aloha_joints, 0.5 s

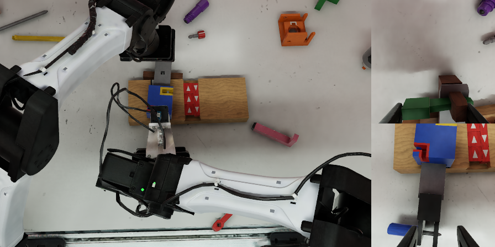R joints 73 104 69 -45 28 69, 185 12 71, 51 1 -86, 2 -100 0, 46. L joints -34 129 108 -54 -3 -30, 419 32 63, 25 -11 -96, -7 -99 9, 66. Camera 0 0 854, 31 -5 -95, -3 -100 4
[-0.595, 2.245, 1.880, -0.934, -0.050, -0.520, 0.72, 1.267, 1.810, 1.206, -0.790, 0.487, 1.196, 0.50]

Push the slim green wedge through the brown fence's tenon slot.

[-0.596, 2.245, 1.884, -0.935, -0.048, -0.520, 0.61, 1.267, 1.810, 1.206, -0.790, 0.487, 1.196, 0.50]
